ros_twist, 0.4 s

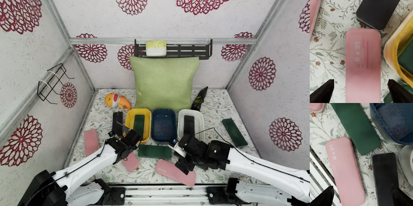R 145 -76 123, 22 30 -93, 82 -57 1, 85. L 207 238 62, 35 23 -91, 60 -80 3, 86. Camera -57 58 793, 64 0 -77, -1 -100 0

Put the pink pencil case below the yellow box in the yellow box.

right_twist: {linear: {x: -0.041, y: 0.016, z: -0.144}, angular: {x: 0.02, y: 0.00, z: 0.21}}
right_gripper: {position: 0.086}
left_twist: {linear: {x: 0.000, y: 0.000, z: 0.000}, angular: {x: 0.00, y: 0.00, z: -0.01}}
left_gripper: {position: 0.086}
